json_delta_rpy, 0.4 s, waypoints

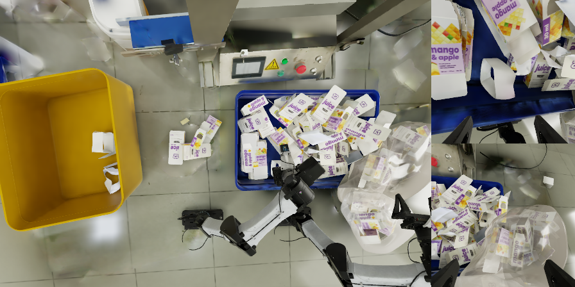R 218 -459 415, 75 -18 -64, -6 -98 20, 95. L 269 -120 207, -2 -26 -96, 19 -95 26, 69. Camera 476 221 1063, -11 -6 -99, 0 -100 6

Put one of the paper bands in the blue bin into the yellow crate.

{"right": {"position": {"x": 0.0, "y": 0.2, "z": 0.0}}, "left": {"position": {"x": -21.3, "y": -13.0, "z": -32.2}, "rotation": {"roll": 0.1, "pitch": 5.8, "yaw": -3.2}, "grip": 0.74}}
